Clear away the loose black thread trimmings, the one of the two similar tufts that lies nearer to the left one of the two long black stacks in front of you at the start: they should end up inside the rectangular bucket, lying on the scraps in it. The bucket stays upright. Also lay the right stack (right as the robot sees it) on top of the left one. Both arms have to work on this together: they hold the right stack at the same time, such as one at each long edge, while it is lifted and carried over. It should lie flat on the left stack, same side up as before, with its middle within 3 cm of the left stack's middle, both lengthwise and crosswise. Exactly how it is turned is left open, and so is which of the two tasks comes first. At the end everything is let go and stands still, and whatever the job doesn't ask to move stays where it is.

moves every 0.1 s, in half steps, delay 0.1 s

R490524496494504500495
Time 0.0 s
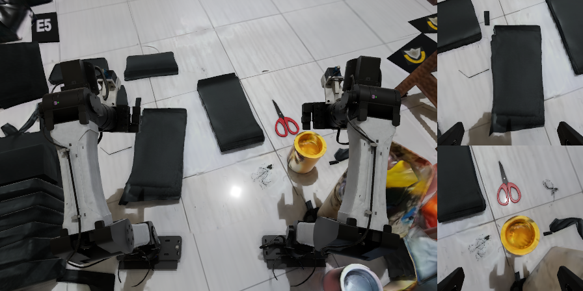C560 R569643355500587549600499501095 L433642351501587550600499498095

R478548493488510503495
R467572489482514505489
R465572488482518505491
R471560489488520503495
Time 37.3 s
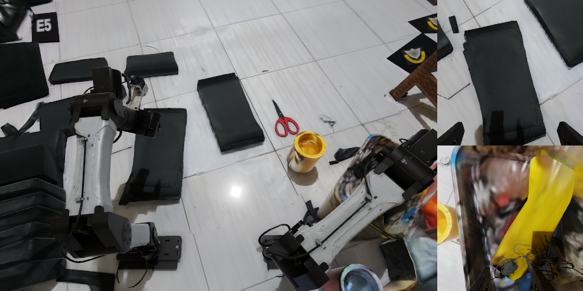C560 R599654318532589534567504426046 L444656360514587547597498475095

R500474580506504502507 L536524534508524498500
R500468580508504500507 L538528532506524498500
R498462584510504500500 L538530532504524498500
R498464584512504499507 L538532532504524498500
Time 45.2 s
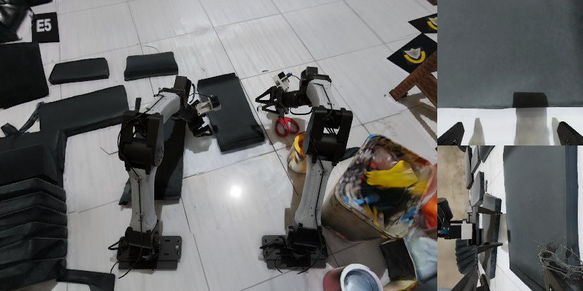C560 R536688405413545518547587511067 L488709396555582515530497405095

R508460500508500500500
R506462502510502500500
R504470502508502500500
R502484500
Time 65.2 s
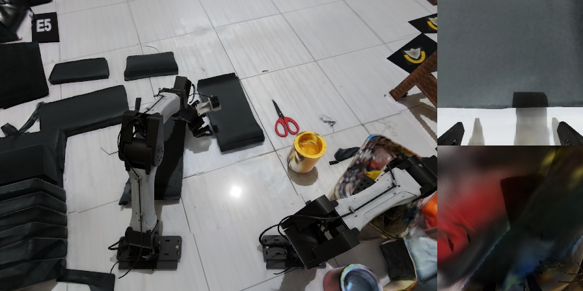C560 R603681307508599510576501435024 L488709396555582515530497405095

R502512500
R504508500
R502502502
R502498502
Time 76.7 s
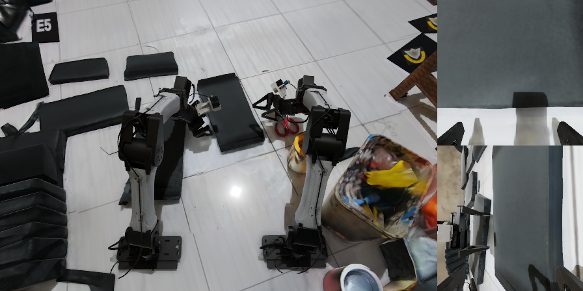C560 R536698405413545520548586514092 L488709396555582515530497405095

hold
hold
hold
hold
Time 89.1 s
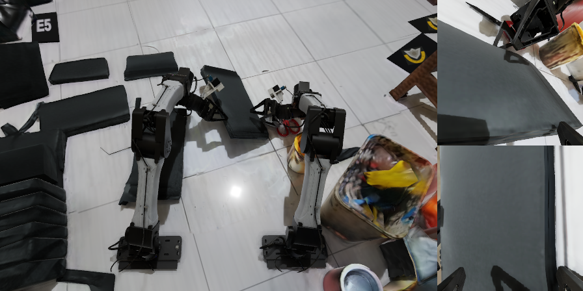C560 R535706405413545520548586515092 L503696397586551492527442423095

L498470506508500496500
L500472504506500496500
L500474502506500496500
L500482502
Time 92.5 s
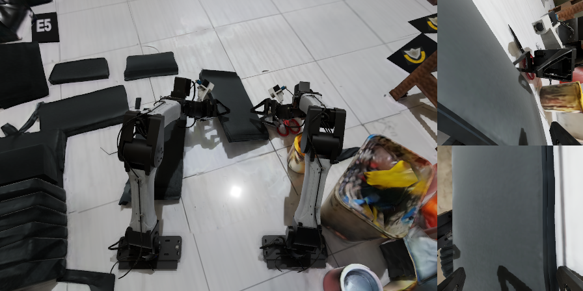C560 R535706406413545520548587515092 L504696400586546521550422463078

L509480530496464492494
L509476530496464492492
L509472532496464492495
L507470532496464490492
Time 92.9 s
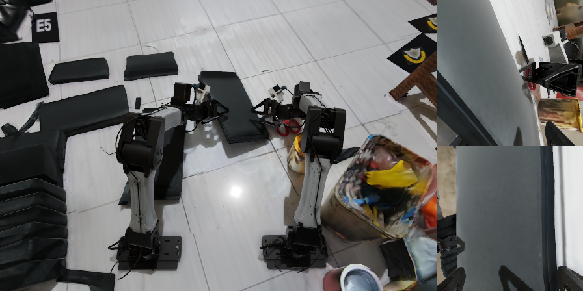C560 R535706406413545520548587515092 L503698401584545531552418478069

L507472530496464490494
L505474530498464490492
L505474530498464490495
L505472532498462490492
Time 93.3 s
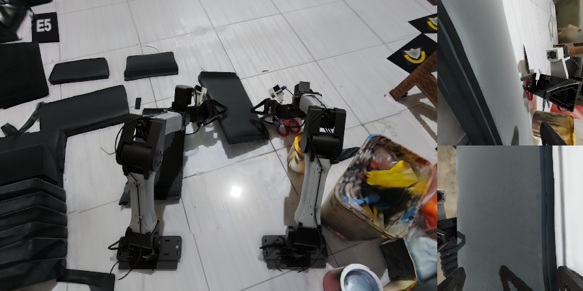C560 R535706406413545520548587515092 L503699402580545539551414493059

L503470532498462490494
L503470532498462490492
L503468532498462490495
L503468530498462490492
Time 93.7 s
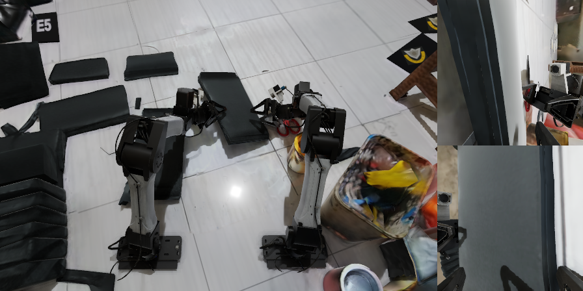C560 R535706406413545520548587515092 L503700404575546547548413507050

L501468530497460488494
L497476528504470494484
L493482524510478500484
L495480522512486501484
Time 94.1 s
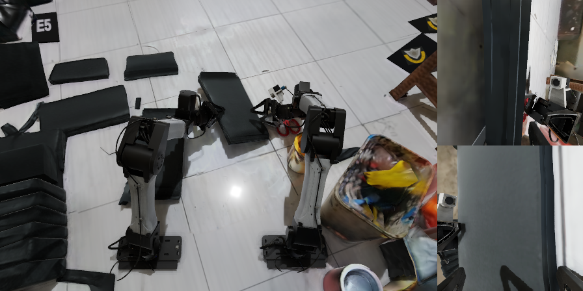C560 R535706406413545520548587515092 L502701404570547554544412519033

L497476522514488501484
L499474524514488501484
R504496496498498500500 L495478522512488497487
R508492494498496500500 L491482518512486493490
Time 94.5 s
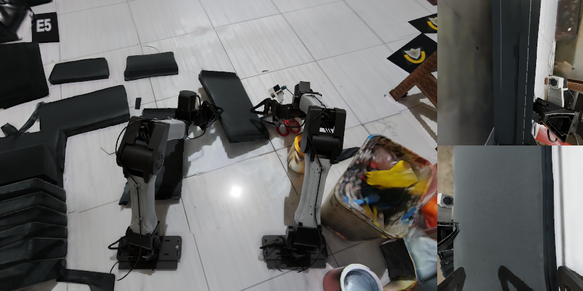C560 R535706406413545520548586515092 L503700405571545555543411517020

R508492494 L489486519510486496492
R510488492496496500500 L489484519512488493493
R514484491494496500500 L487480519512490491492
R516482493494496502500 L487480519512490491490
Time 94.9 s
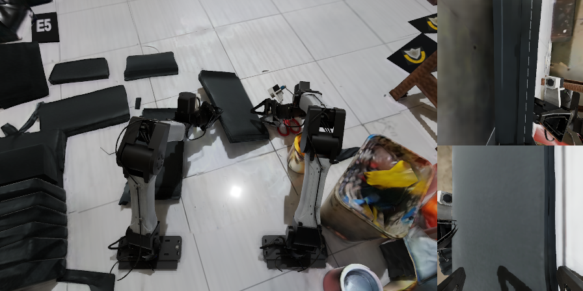C560 R535706405413545518548586517092 L503700404571542556540410516019

R514484493 L487474519515490483490
R510484494 L487468519517492477490
R506484496 L489466521517494479490
R504484498 L491464524517494485490
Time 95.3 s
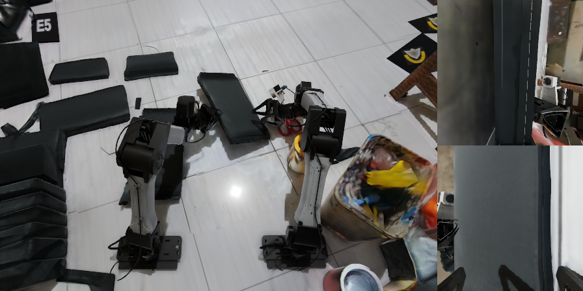C560 R536706405412545516548586517092 L502701403572538558535408517018

R504484500 L493468528518494489490
R502484500 L495470528520496493490
R500484502 L495470528520496493490
R498484504 L495472528520496495490
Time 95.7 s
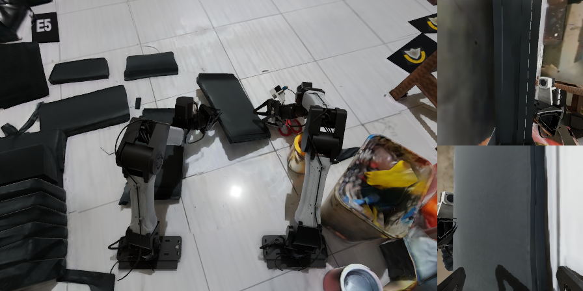C560 R537706404412546515548587515092 L502700403573536558532407518018

R498486504 L495470526518496495490
R498486506 L495468522518496495490
R498490502 L497468520516496497490
R498490502 L501470518516498497490
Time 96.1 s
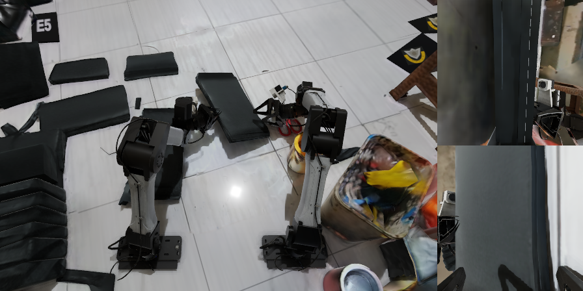C560 R537706404412546515548587515092 L501700404573534559531406517018

R498490502 L503472514514498499490
R498490502 L503478512510498500490
R498490502 L502484508506500500490
R498490502 L502490506
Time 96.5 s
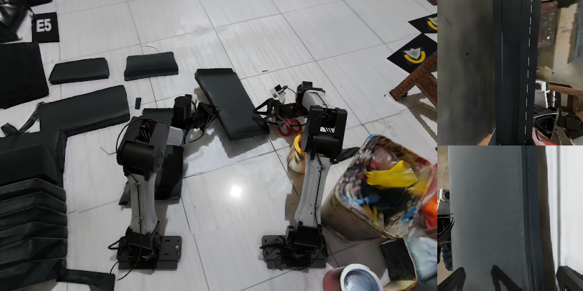C560 R537706404412546515548587515092 L501698406573530561529405512018

R498492502 L502494502
R498492502
R498494502
R500494502
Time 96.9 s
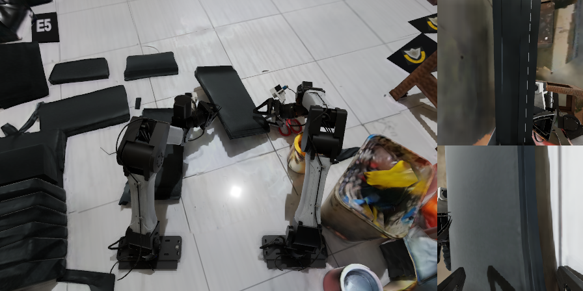C560 R537705404412545515547587515092 L501696406573529562529405511018

R500494502
R500494502
R500496502
R500496500
R500496500
R500496500
R500496500
hold
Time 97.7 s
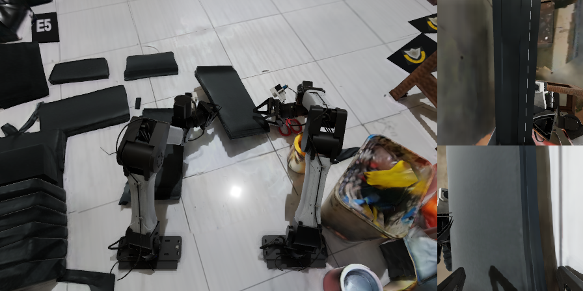C560 R537705405412545516547587516092 L501696406573529562529405510018

hold
hold
hold
hold
hold
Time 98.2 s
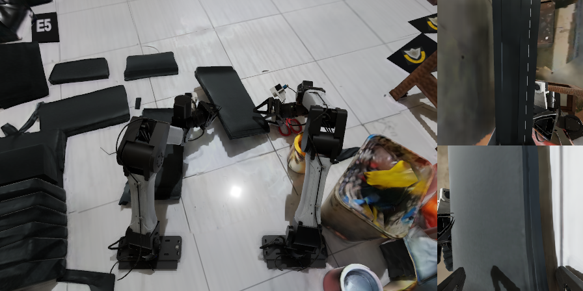C560 R537705405412545516547587516092 L501697406573530562530405511018

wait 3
R490500494502500500500
R477500489504498500500
R469504483
R461506486
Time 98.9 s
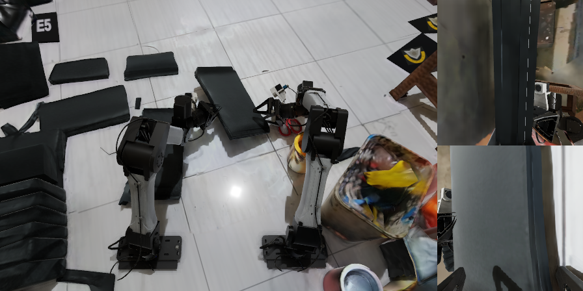C560 R537704404412545517547587516092 L501697406573530562530405511018

R461512488
R472512493
R482508495
R486504497
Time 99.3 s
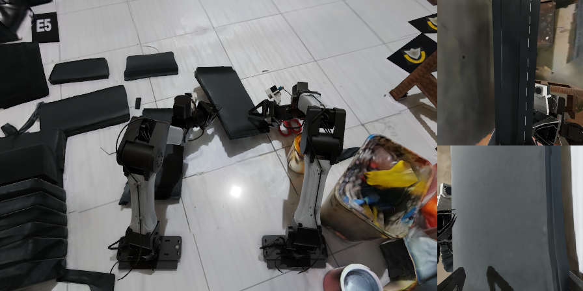C560 R532704402412545517547586518092 L501697406573530562529405511018

R492506498500498502494
R496510500500498502494
R500512502500498502488
R504514502500498502488
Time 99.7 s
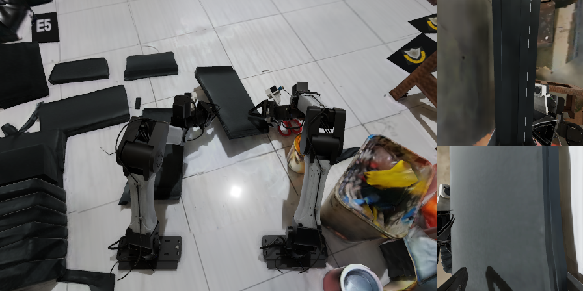C560 R532704402412545517548586517086 L500697406573529561529405511018

R504516504500498502488
R500516502498496502488 L496506500
R498516502498496502488 L496508500
R496516500496496504488 L496512500498496504490
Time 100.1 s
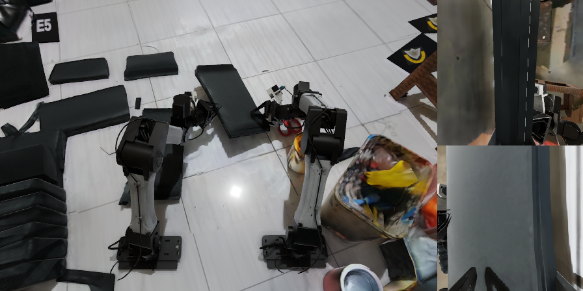C560 R534704403413546518549585518068 L501695407574527561527404509018

R492516496496498504493 L496514498496496504490
R490514496496498506500 L496514498496498504490
R490512496496498506500 L496514498496498504490
R490512496496498506500 L496514498496498504490
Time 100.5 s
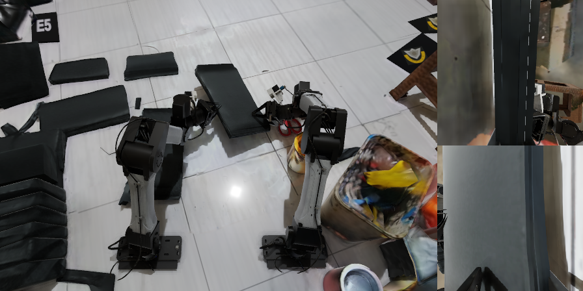C560 R534705403413547518549585519059 L501695407574527561527404509018

R490510496496498506500 L496512498
R492504498498498506500 L498508498
R494498500 L498504500
R494494500
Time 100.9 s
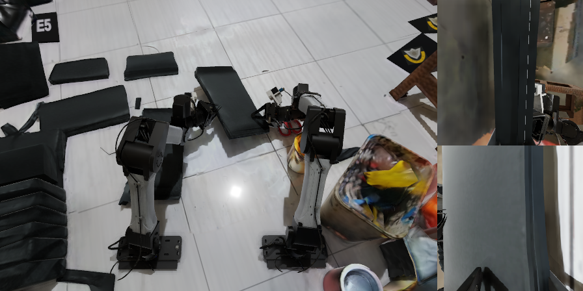C560 R534707402413546517548586517059 L501697406573530561529405511018

R494494500
R496494500
R496494500
R496494500
R496494500
R496486502500498506495 L500498500500498500507
R496478502500498510495 L500496500
